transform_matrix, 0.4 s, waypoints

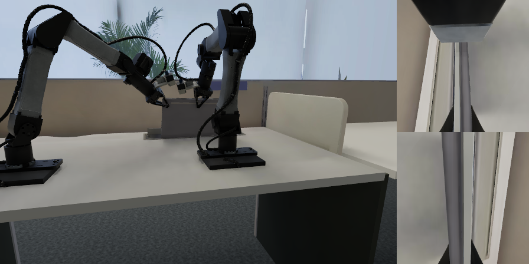R 284 -273 160, 34 17 -92, 94 2 35, 15. L 282 -131 163, 25 -73 -64, -94 -1 -35, 13. Camera -734 -39 252, 95 -22 -20, -22 -97 0
right matrix: -0.076 0.936 0.344 0.284 0.985 0.017 0.172 -0.273 0.155 0.352 -0.923 0.160; gripper: 0.015
left matrix: -0.248 -0.936 0.250 0.282 -0.685 -0.013 -0.728 -0.131 0.685 -0.351 -0.638 0.163; gripper: 0.013

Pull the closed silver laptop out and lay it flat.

right matrix: -0.082 0.940 0.330 0.287 0.985 0.025 0.174 -0.271 0.155 0.339 -0.928 0.163; gripper: 0.000
left matrix: -0.234 -0.938 0.257 0.282 -0.701 -0.020 -0.713 -0.129 0.674 -0.347 -0.652 0.164; gripper: 0.000
